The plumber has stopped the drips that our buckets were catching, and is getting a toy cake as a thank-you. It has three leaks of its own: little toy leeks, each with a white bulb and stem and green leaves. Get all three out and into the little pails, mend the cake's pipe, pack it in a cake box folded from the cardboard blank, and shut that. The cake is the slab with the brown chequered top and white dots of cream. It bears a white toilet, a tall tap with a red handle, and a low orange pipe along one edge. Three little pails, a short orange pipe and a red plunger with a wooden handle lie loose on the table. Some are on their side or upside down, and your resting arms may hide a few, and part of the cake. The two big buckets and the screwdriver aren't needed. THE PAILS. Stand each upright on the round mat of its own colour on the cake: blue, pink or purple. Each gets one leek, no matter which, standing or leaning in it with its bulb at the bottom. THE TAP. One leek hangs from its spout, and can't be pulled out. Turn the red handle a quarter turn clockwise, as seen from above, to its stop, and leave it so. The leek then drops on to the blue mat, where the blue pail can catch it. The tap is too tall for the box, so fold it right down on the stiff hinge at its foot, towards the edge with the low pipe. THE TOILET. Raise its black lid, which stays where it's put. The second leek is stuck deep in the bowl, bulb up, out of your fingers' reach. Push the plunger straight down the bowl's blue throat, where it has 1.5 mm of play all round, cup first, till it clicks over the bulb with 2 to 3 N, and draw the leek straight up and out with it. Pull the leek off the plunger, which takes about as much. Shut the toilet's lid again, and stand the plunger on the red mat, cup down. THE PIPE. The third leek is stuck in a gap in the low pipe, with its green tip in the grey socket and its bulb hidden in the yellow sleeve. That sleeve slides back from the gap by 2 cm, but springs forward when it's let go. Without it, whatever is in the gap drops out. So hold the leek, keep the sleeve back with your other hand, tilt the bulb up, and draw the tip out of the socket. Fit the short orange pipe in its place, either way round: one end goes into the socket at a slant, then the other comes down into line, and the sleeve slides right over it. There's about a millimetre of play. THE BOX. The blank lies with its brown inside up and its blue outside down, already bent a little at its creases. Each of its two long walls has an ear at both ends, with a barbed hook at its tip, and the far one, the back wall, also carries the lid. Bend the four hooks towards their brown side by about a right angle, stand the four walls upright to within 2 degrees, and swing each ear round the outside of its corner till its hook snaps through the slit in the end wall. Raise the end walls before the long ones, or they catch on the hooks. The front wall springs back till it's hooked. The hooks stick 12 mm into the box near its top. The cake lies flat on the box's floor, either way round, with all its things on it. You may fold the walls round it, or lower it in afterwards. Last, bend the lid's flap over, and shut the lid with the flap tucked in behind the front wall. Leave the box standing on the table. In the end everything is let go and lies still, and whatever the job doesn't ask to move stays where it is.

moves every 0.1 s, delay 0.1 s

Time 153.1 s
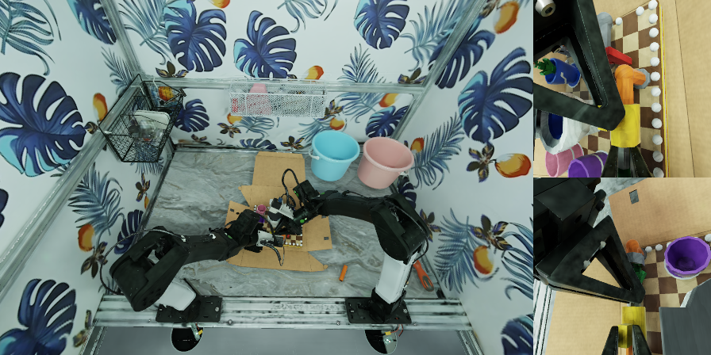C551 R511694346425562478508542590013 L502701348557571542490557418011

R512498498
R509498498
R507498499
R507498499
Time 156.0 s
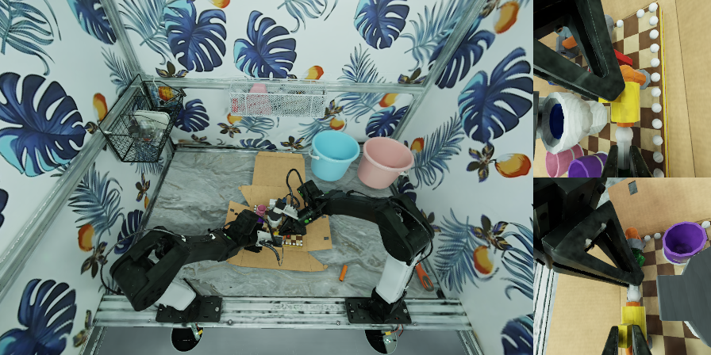C551 R514694346426564478509542590013 L502700347561568541491557419011

L501496494498510489500
L501496494498510489500
L502495494498510489500
L504495494499511489500
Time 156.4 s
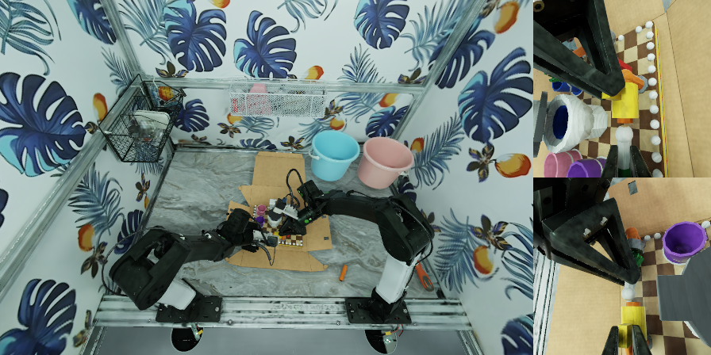C551 R514694346426564478509542590013 L502699347571561535492557418011

L506494493499510490500
L509493493499509491500
L507487492500507494500
L504481493501506495500
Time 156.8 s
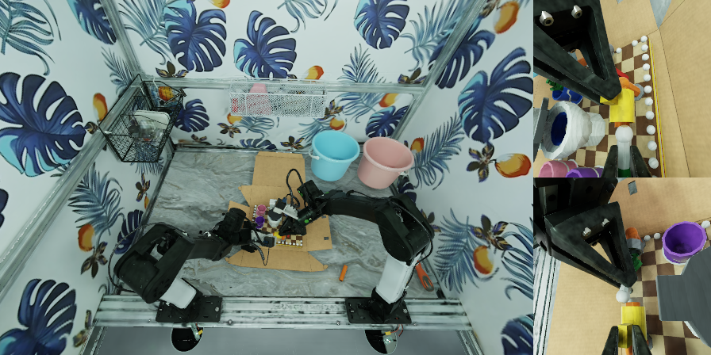C551 R514694346426564478509543590013 L503699346577557530491556418011

L503481493501505496500
L500481494501504497500
L498484495500503498500
L497485495499503499500
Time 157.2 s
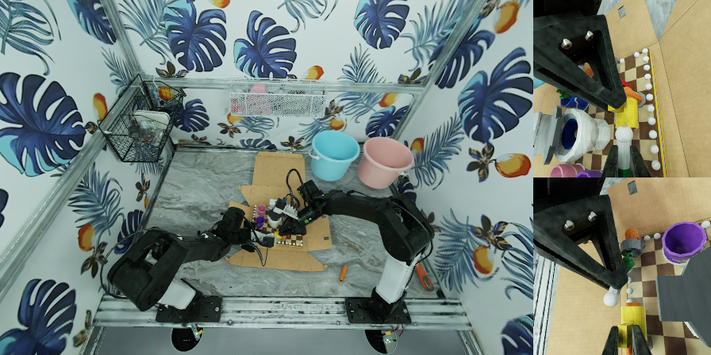C551 R514694346426564478510543590013 L504695345579554529491557419011

L497485496500503499500
L497485497
L497484498
L498483499
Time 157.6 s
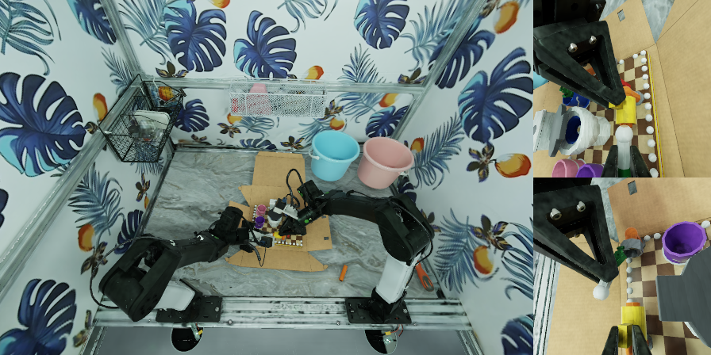C551 R514694346426564478510543590013 L502694343579555529490557418011

L500484499501503498500
L502486500501503498500
L502488500501503498500
L502488501501502498500
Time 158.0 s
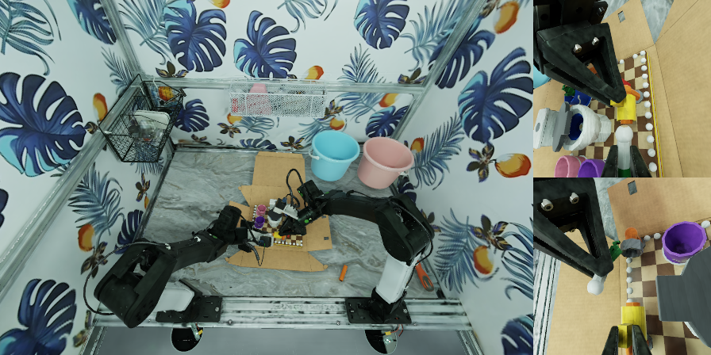C551 R514694346426564478510543590013 L501693343579555528490556418011

L503488501501502498500
L503487501502502498500
L503487501502502497500
L503487502502502497500
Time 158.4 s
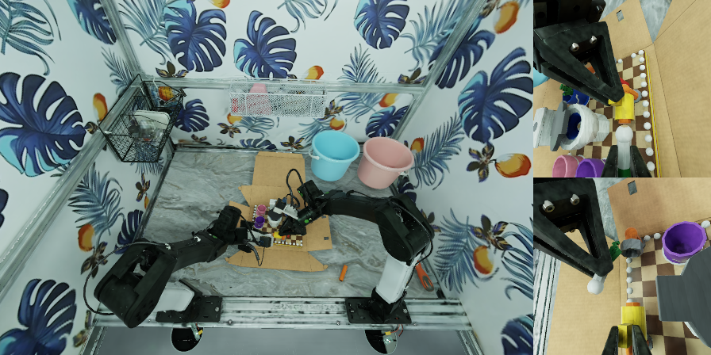C551 R514694346426564478510543590013 L501693343579555528490556417011

L503487502502502497500
L503487502502502497500
L503487502502502497500
L503487502502502497500
L503488501502502498500
L503491500
L501497499
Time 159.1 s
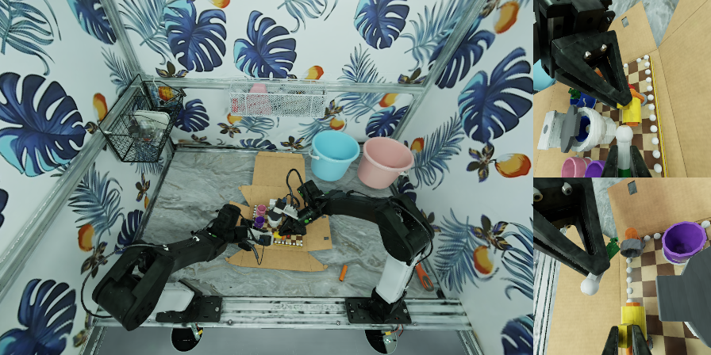C551 R514694346426563478510543590013 L502690343580553528491557419011

hold
hold
hold
hold
hold
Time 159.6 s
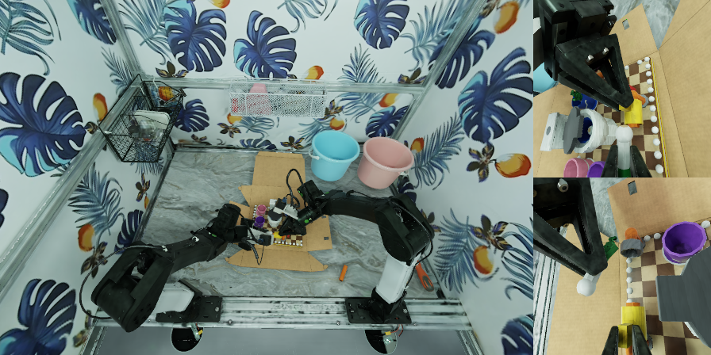C551 R514694346426563478510543590013 L502690343580553528490557419011

hold
hold
hold
R497500500
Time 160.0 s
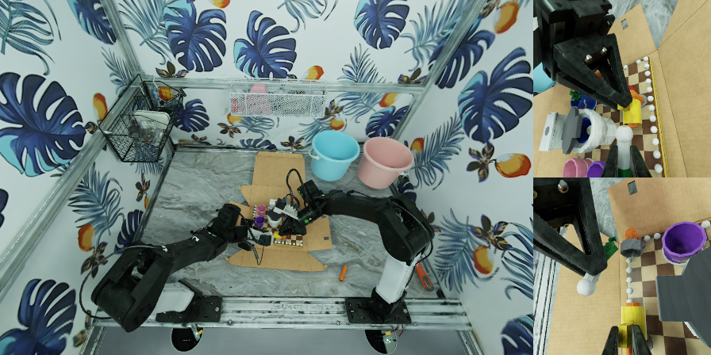C551 R514694346426563478510543590013 L502690343580553527490557419011

R493500501
R491499501
R488499502
R486499503
R484499504
R486499506
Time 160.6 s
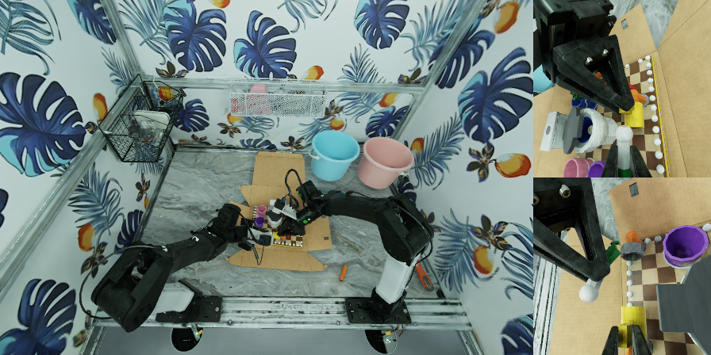C551 R512694345426563477510544589013 L502690343580553527490557419011

R489500507
R492501507501500500514
R493501507502500500508
R493502508
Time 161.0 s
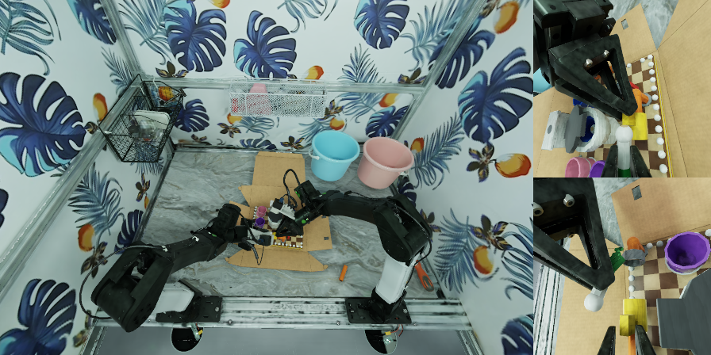C551 R511693344425562476510546588021 L502690343580553527490557419011

R494504509504500498500
R495504509504500498500
R495504509505500498500
R495505510505499498500
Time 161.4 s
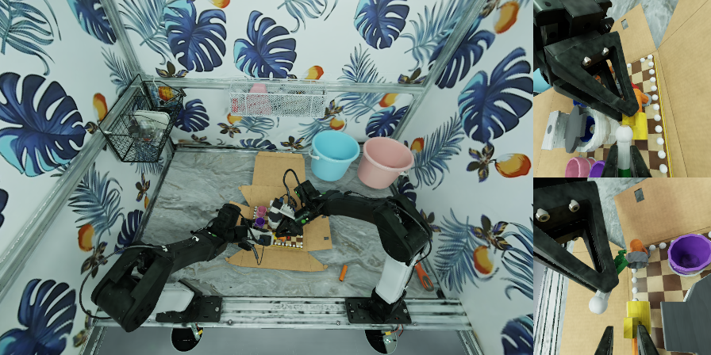C551 R511693344425561475510548587021 L502690343580553527490557419011

R495505510505499498500 L500494503493495499500
R495505510505499498500 L501489506486491499500
R495506509505499498500 L501484509480486498500
R496507509505499498500 L499485509477484498500
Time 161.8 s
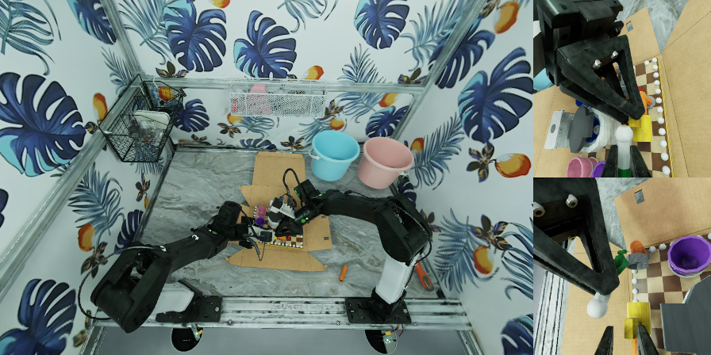C551 R511692344425561475510548587021 L503685345580553527495552415011

R496507509505499498500 L496491507473482499500
R496507509505499498500 L494494507472481500500
R496507510506499498500 L493494508471480501500
R496507510506499498500 L493494508471480501500
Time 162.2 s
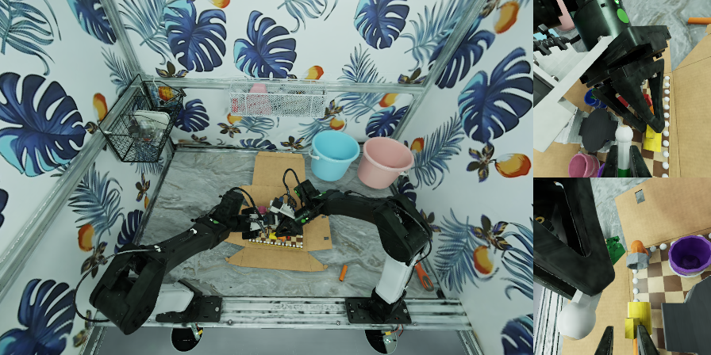C551 R511692344425561475510548587021 L504679348579555526509531406011

R507498512505500498500 L493497508472480502500
R519489514505501497500 L493502507473481503500
R523484515506501497500 L492507505477484503500
R526483508506508495500 L492505506476483503500
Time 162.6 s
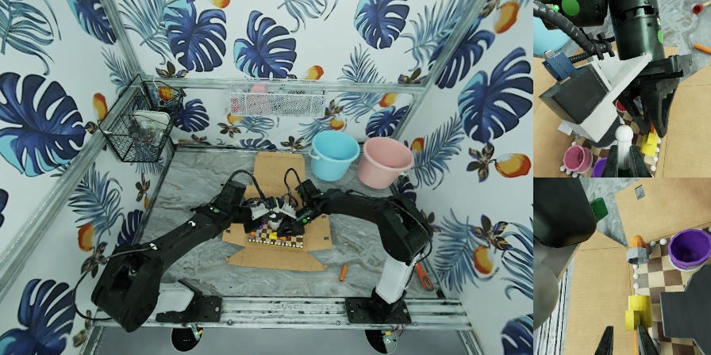C551 R515691345426562475512550586021 L504673350577559525524510403011

R524486500505513493500 L493501508475482502500
R524494492503519490500 L495496510474481502500
R523502494501523487500 L495496510473481502500
R522506498501525485500 L494500508472480502500
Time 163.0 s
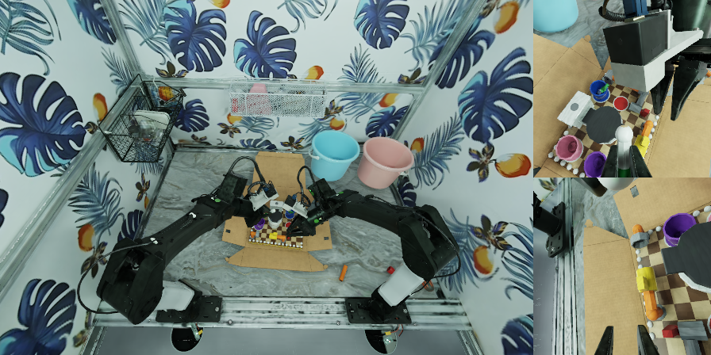C551 R523685339425565484526551582021 L504669354575562523537490408011

R521506500501526485500 L493504507472479502500
R520505502502525486500 L492508505473479502500
R518504504503524487500 L493510505477481503500
R516504507504521488500 L493511505480483503500
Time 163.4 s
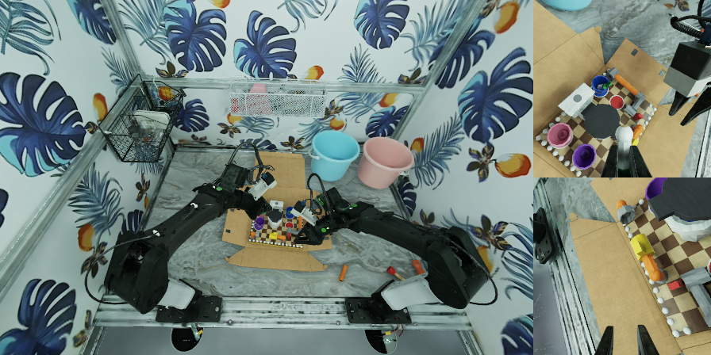C551 R528685334430571494546551573021 L503667355572566521550471419011

R511505511505515490500 L494511504486487503500
R510505513505513491527 L494512505489488503500
R510505512505512491527 L494511505491489504500
R510504508505511491514 L495511507491489504500
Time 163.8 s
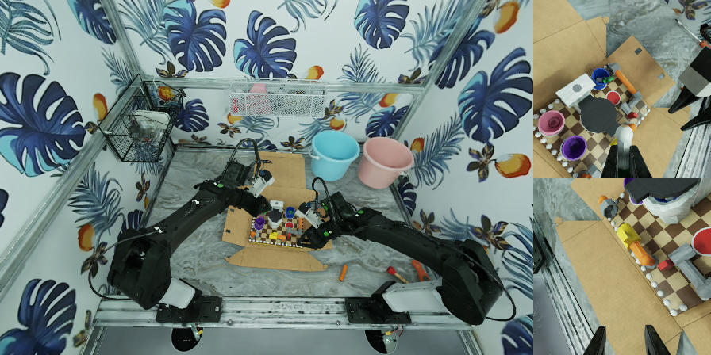C551 R531685333434575502558549565040 L503668355571568520558461429011

R510502508505511492500 L495511507491490504500
R511503508505511492500 L495511507492490504500
R511504508504511491500 L495512506492490504500
R509504509505508492500 L495511506494492504500
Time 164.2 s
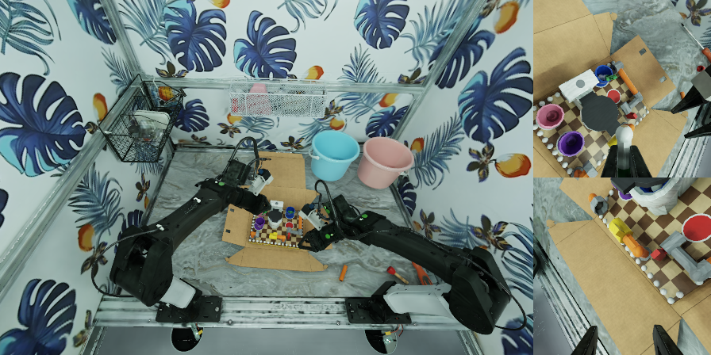C551 R533685331437578506565548559047 L503668356569569520563456436011

R507503511506506493500 L495510505496494503500
R506504512506504494500 L496509505497495503500
R504503512507503495500 L496509504498496503500
R503503513507503495500 L496508504498497504500
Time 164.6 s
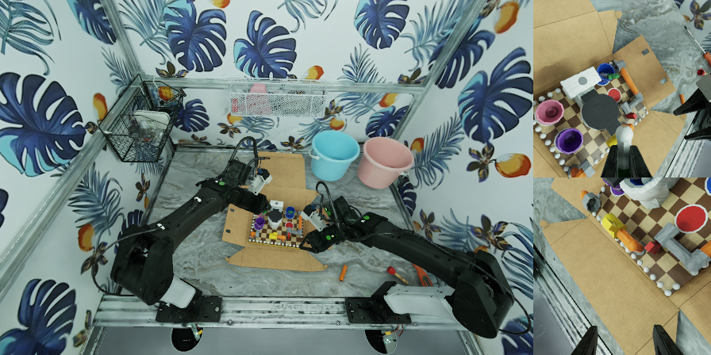C551 R534685330440579507568547556047 L502669356568570520565454440011

R503503513507503495500 L496509504499497504500
R503502513507502495500 L496508505499497504500
R503502514508502495500 L496509504499497504500
R503502513508502495500 L496509504499497503500
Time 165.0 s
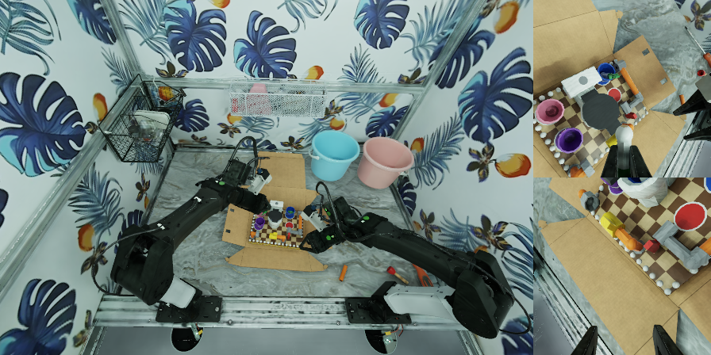C551 R535685330440580507569547555047 L502669356568570520565454440011

R503501514508502495500 L496509504499497503500
R503501513507502496500 L496509504499497503500
R502501513507502496500 L496509504499497503500
R502501513507502496500 L496509504499497503500
R502501513507502496500 L497508504499498503500
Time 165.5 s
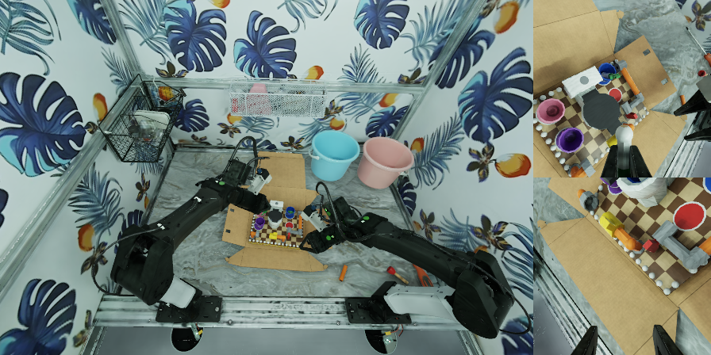C551 R535685330440580508569547555047 L502669357567571521566454441011

R502501513508501496500 L497507503499499503500
R502501513508501496500 L498505502
R502501513507501496500 L498502501
R501500512507501496500
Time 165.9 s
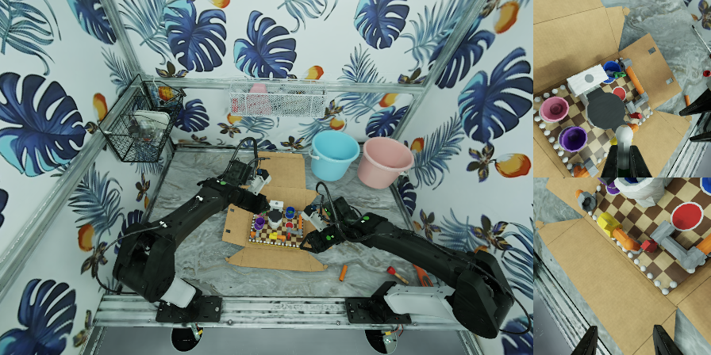C551 R535686330441580508570546555047 L502671357566572521568455442011

R501500512507501497500
R501500512507501497500
R501500512507501497500
R501500512507501497500
R501500512507501497500
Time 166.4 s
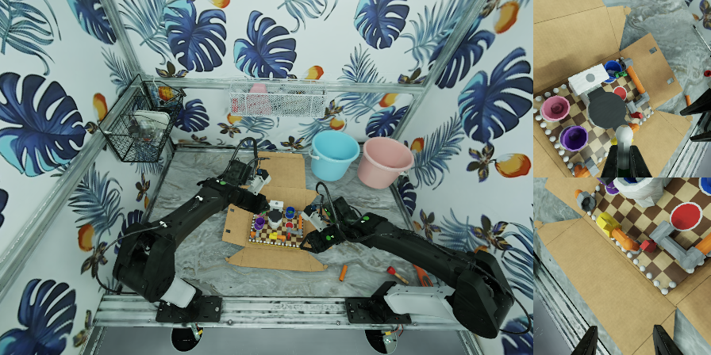C551 R535686330441580508570546555047 L501671357566573521568455442011

R501500512507501497500
R501500512507501497500
R501500510506500498500
R500500508504500498500
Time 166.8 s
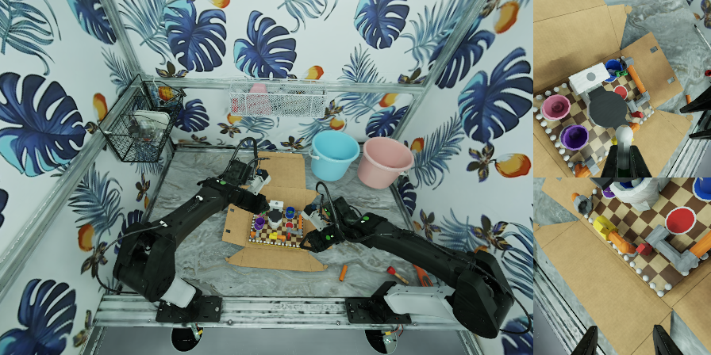C551 R535686332442581511571543556047 L501671357565573520568455443011

R507500499501507496500 L500502503495494500500
R514499491499514493500 L499504505490487500500
R520500484497520492500 L499506507485481500500
R525502481494525490500 L498507507482478500500
